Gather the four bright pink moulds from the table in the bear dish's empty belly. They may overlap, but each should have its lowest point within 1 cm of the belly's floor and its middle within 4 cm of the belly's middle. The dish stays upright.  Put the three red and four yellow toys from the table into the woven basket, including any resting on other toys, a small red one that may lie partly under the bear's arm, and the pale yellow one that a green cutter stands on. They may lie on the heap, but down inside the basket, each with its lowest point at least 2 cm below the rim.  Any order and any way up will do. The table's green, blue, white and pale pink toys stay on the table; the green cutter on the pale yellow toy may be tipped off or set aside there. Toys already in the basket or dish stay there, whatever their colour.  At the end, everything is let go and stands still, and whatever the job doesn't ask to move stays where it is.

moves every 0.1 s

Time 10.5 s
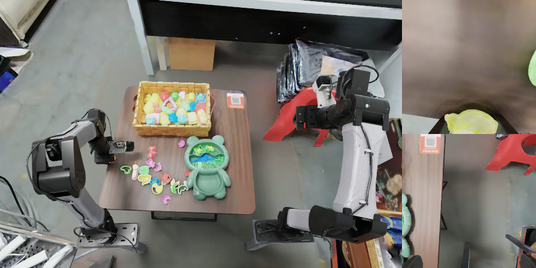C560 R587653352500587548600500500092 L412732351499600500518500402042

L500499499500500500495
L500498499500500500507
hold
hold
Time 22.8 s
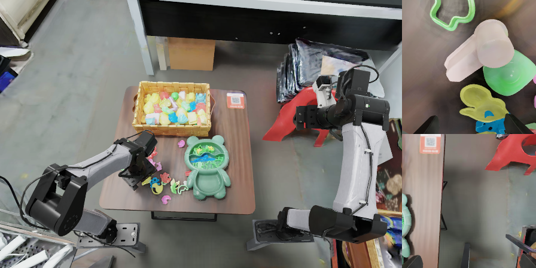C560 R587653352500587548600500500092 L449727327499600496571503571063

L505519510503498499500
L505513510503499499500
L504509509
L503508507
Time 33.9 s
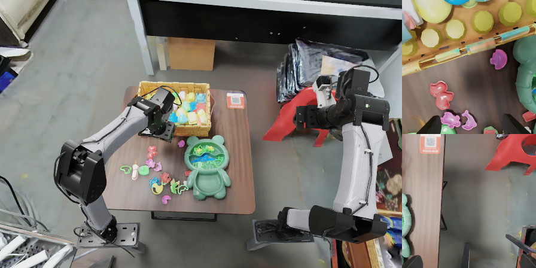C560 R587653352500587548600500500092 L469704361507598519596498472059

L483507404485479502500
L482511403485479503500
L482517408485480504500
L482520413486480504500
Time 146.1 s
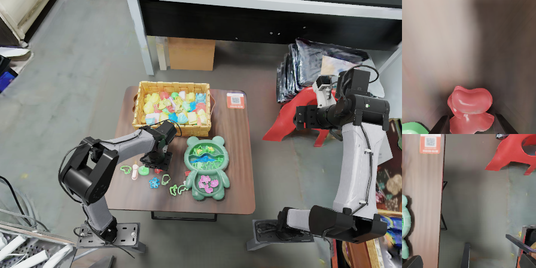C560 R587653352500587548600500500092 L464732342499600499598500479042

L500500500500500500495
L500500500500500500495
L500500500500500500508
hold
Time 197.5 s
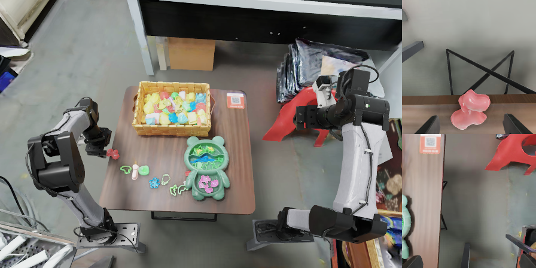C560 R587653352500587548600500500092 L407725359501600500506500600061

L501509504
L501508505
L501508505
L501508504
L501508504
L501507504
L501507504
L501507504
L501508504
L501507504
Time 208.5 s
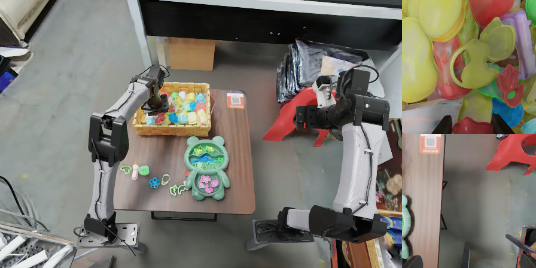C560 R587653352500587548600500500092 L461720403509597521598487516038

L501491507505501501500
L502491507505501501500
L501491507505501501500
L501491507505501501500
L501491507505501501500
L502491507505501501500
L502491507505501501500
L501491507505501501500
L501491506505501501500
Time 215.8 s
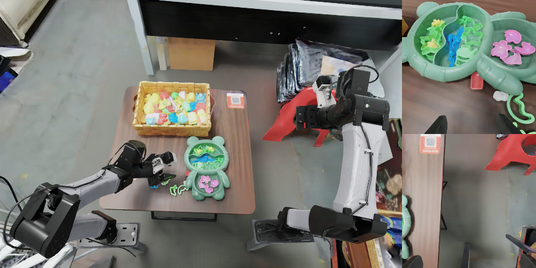C560 R587653352500587548600500500092 L479717334576561523527502404048

L501503495498502499500
L501503496
L505504497498502499482
L509506498498502499482
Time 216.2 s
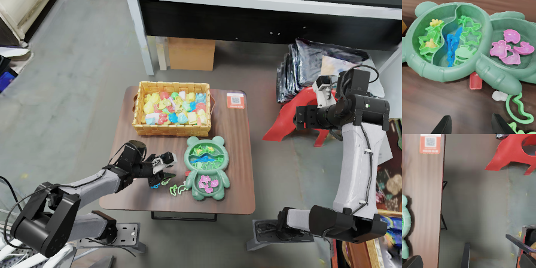C560 R587653352500587548600500500092 L480717333576561522526502404035

L517507500498502499491
L523507505499502498500
L525509509
L525509515501499498500
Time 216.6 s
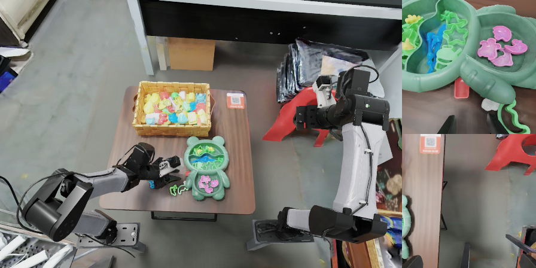C560 R587653352500587548600500500092 L486723331577562515520498402030

L519507517503498498500
L514505517503497497500
L509502515503496497500
L506501513503496497500
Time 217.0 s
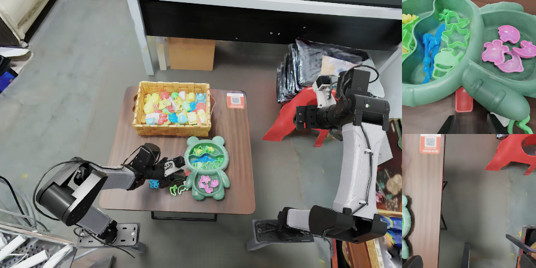C560 R587653352500587548600500500092 L489726333577561515520499402030

L505499510502497498500
L503499508501497499500
L502500506500497500500
L501501506500497500500
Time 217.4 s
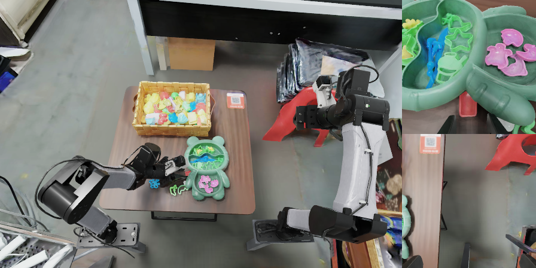C560 R587653352500587548600500500092 L490726334578560516520501402030

L501500506500497500500
L501500506500497500500
L501501505499497500500
L501500505499497500500
L501500505
L501500505499497500500
L501501505499497500500
L501500505499497500500
L501500505
L501500505
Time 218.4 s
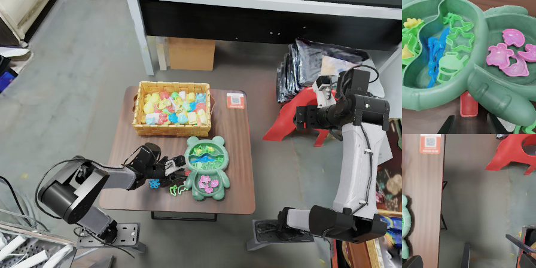C560 R587653352500587548600500500092 L489726334578561517521500402030

L502500505
L502500505
L502500505
L502500505
L502500505
L502499504
L502498504
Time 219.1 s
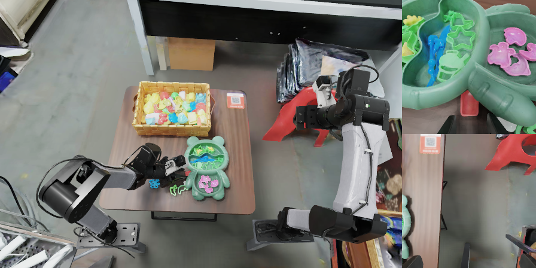C560 R587653352500587548600500500092 L489727334577561517522499402030

L502498504
L502498504
L502498504
L501498504
L501504503
L500511501
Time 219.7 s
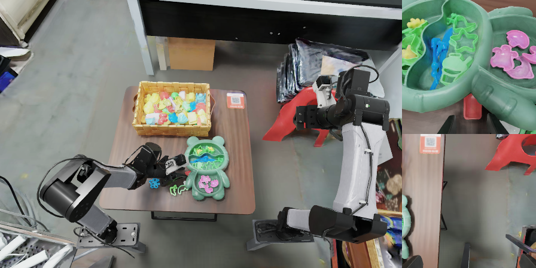C560 R587653352500587548600500500092 L490727335578561518522500403030

L500513500
L499510500
L499505499
L498504498
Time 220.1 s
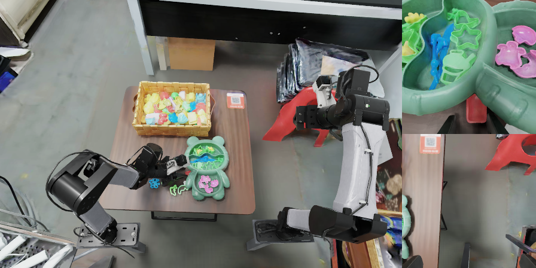C560 R587653352500587548600500500092 L491729336578560518523500403030

L497504496
L497505495
L496505495
L496505495
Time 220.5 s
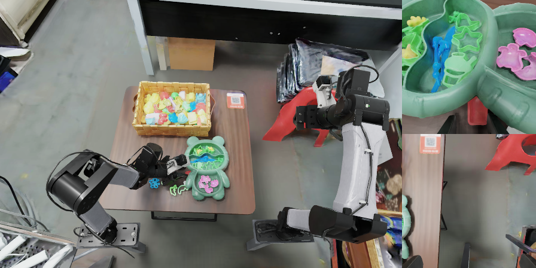C560 R587653352500587548600500500092 L491729337578559519523501403030

L496506494
L496506495
L496506495
L496506494
L496505494
L496505495
L496505495
L496505495
L496505494
L496505495
L496505495
L496505495
L496505495
L496505495
L496505495
L497504496
L498502497
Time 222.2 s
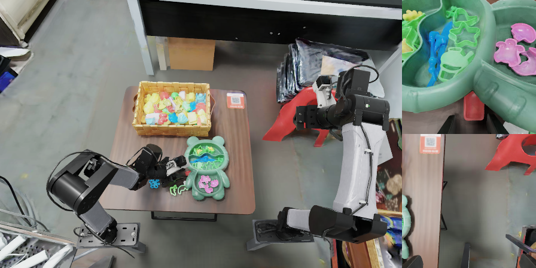C560 R587653352500587548600500500092 L490730336578560518523500403030

L499501499
hold
L501499500
L502498500
L503498501
L505498501
L505498502
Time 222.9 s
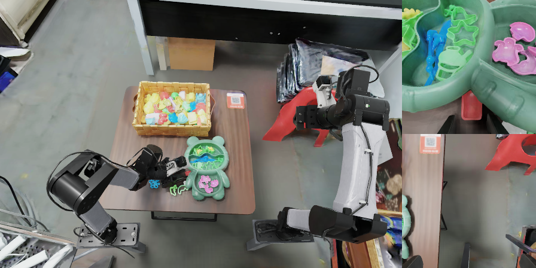C560 R587653352500587548600500500092 L490730335577561518523500403030

L505499502
L504499503
L503499503
L503499503
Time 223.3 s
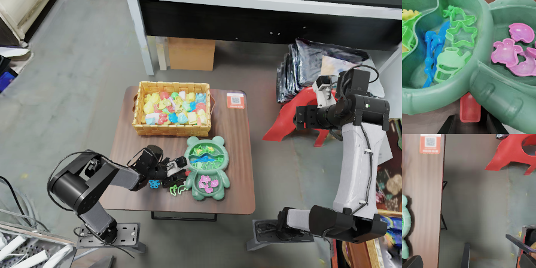C560 R587653352500587548600500500092 L491730335578560518522500403030

L503499503
L503499503
L503499503
L503499503
L503499503
L502499503
L501499502
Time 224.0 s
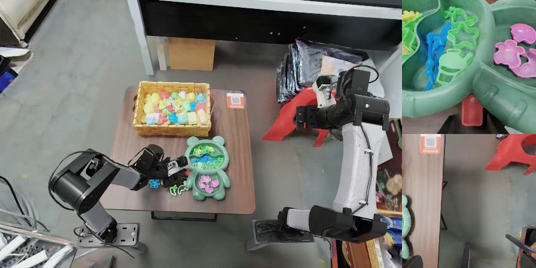C560 R587653352500587548600500500092 L491730335578560518523500403030

hold
L500499501500500500495
L500500500500500500495
L500500500500500500494
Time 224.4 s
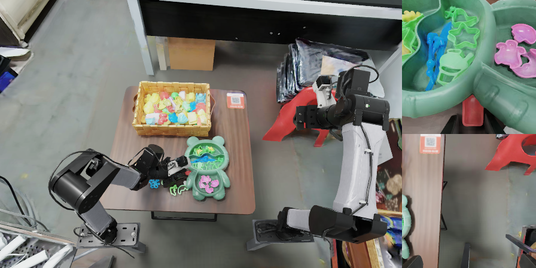C560 R587653352500587548600500500092 L491730336577561518523500403025

L500500500500500500494
L500500500500500499494
L500500500500500499494
L500500500500500499494
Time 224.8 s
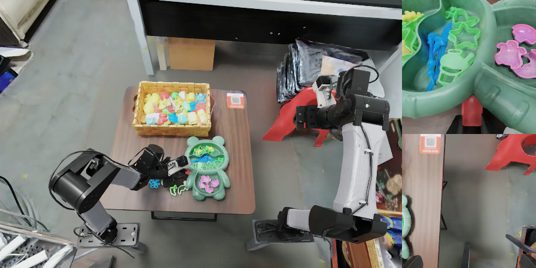C560 R587653352500587548600500500092 L491730336578560519523500403018

L500500500500501500494
L499500499500501500495
L499500499500501500495
L498499499500501500507
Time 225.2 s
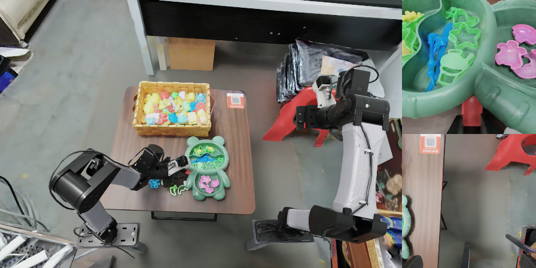C560 R587653352500587548600500500092 L492730336578560519523500403018

L497499499
L494498498
L491498496
L487498494
L483498493
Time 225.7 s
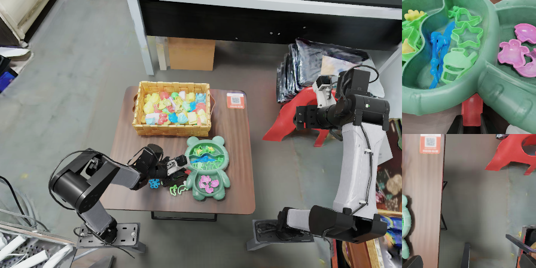C560 R587653352500587548600500500092 L490730337577560519524500403018

L481497490
L482497488
L485495488500503499500
L488493488500504499500
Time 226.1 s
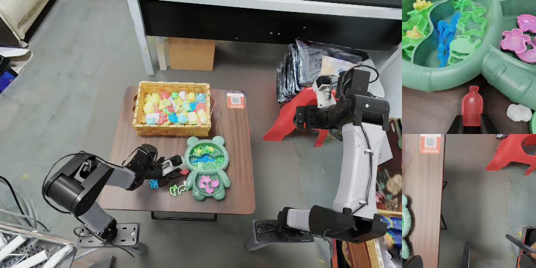C560 R587653352500587548600500500092 L486730336577561520526500403018

L492485489500504499500
L494477490500504499500
L496459493500504499500
L497444497500503500500
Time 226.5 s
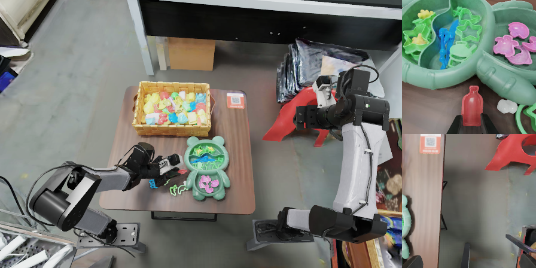C560 R587653352500587548600500500092 L485722336577561520525501403018

L495434517498500506500
L490437531495497512500
L483455545490493520500
L476473550487490526500
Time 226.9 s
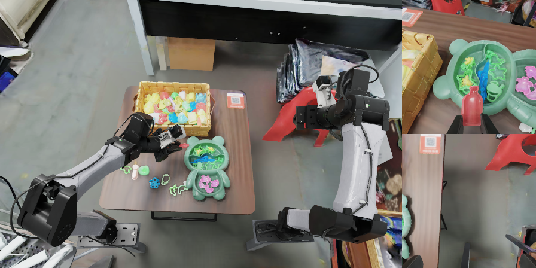C560 R587653352500587548600500500092 L486696353572564527530506405018

L472491553485488530500
L470497555486486531500
L468499558489485532500
L468501561490484532500
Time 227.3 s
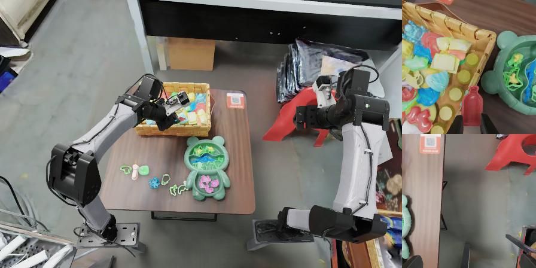C560 R587653352500587548600500500092 L483690378549581531543508410018

L466513562492483531500
L465525561492483531500
L466547542492485526500
L469562527492487521500
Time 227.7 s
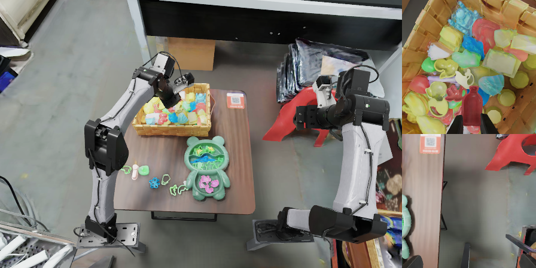C560 R587653352500587548600500500092 L479697401524591535552518417018

L473562506493491515500
L480553502496494509500
L486537502499496505500
L491523505501497503500
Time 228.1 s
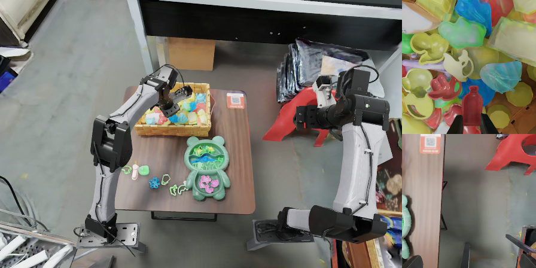C560 R587653352500587548600500500092 L475713400513595529554518418018

L493512507502498501500
L493509505
L492509501
L492509500
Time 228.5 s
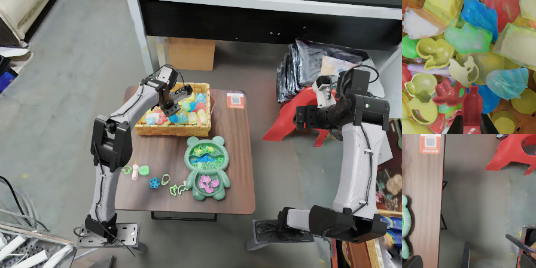C560 R587653352500587548600500500092 L475713402514594532555519419018

L491510499498499502500
L491510499498499502500
L491510499498499502500
L491510499498499502500
L491510499498499502500
L491509499498499502500
L492509499
L494507499
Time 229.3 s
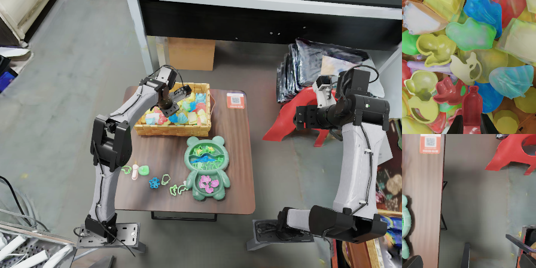C560 R587653352500587548600500500092 L474714402513594531555519419018

L496505498
L497505498
L497504499
L497504499
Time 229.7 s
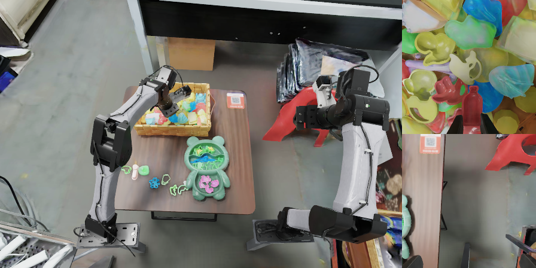C560 R587653352500587548600500500092 L474714402513594531555519419018

L498503499
L498503499
L497503499
L497503499
L498503499
L497503499
L497503499
L497503499
L498503499
L497503499500500501514
L498503499500500501512
L498503499500500501507
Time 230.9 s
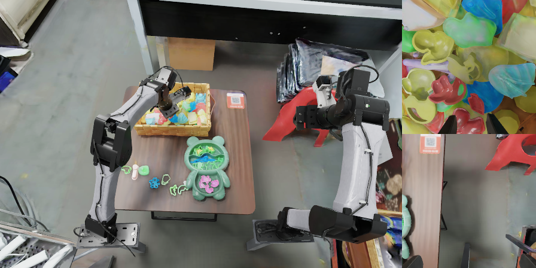C560 R587653352500587548600500500092 L473715401512594531555519419029

hold
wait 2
L497492497
L497483494
L494465488
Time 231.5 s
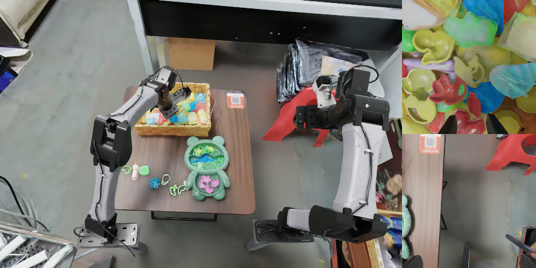C560 R587653352500587548600500500092 L473716401512595530555519419029

L492447482
L491433479
L492420481503500499500
L493428484504500498500
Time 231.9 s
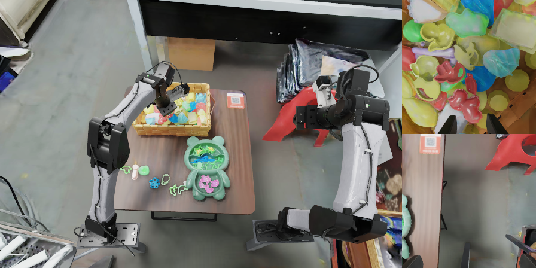C560 R587653352500587548600500500092 L472705398511595529555519419029

L493444484
L493465485
L495475488
L496476492
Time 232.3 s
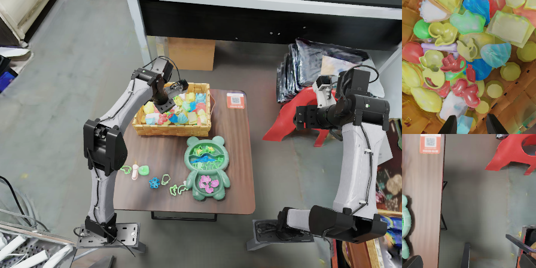C560 R587653352500587548600500500092 L471699395511595529555518419029

L497475494
L497475495
L498475496503500499500
L498474496503500499500
L498475496503500499500
L498475496503500499500
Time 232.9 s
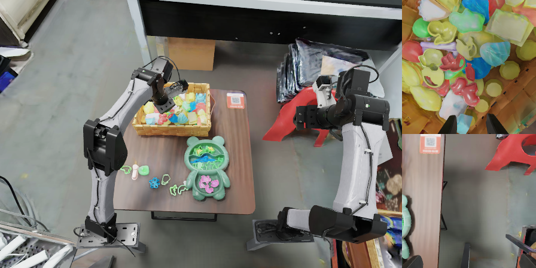C560 R587653352500587548600500500092 L471699395511595528555518419029

L498476496503500499500
L498476496503500499500
L498476496503500499500
L498476496503500499500
L498476496503500499500
L498477496503500499500
L499480497503500499500
